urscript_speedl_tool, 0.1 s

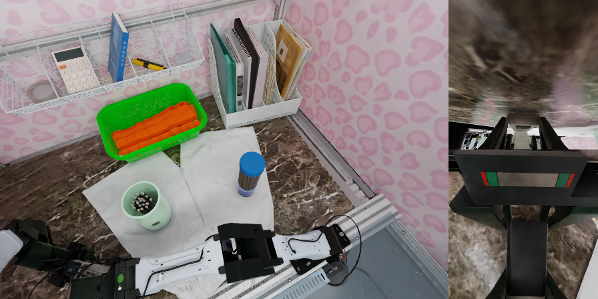R -326 713 26, -58 80 15, 26 1 97, 31. L -376 728 40, 47 87 -14, 25 2 97, 36. Camera 744, 0 85 53, 100 0 0

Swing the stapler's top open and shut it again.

speedl(in_tool([0.034, 0.008, -0.078, -0.02, 0.70, 0.04]), a=5) # right
rq_move(178) # right
speedl(in_tool([0.000, 0.000, 0.000, 0.00, 0.00, 0.00]), a=5) # left
rq_move(255) # left
